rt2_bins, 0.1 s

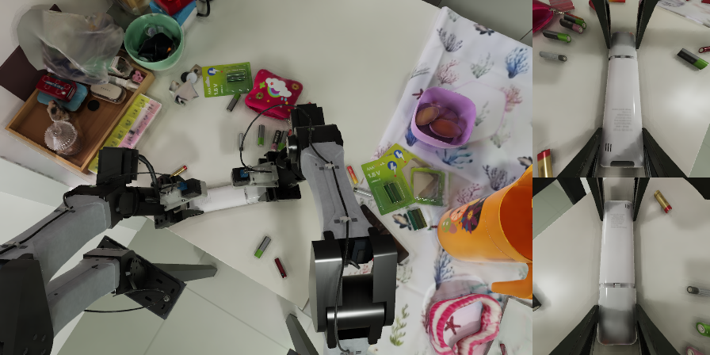R 296 89 20, -39 43 -82, 76 65 -2, 47. L 200 199 13, 46 -56 -69, -76 -65 2, 48. Camera 155 -8 758, 22 13 -97, 49 -87 0

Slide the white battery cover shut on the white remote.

0 128 129 128 128 128 128 253 128 128 128 128 128 128 243
